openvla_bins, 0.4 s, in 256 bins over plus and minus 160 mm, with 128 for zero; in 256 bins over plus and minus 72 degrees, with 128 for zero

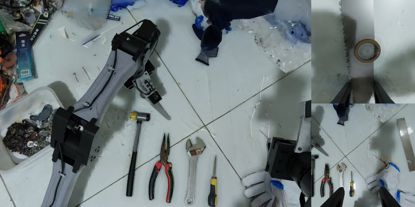R 260 83 578, 7 -26 96, 99 15 -3, 57. L -64 -79 918, -4 21 98, -80 58 -16, 36. Camera 887, 0 -24 -97

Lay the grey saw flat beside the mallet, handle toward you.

128 128 128 128 128 128 157 126 126 101 131 129 128 0
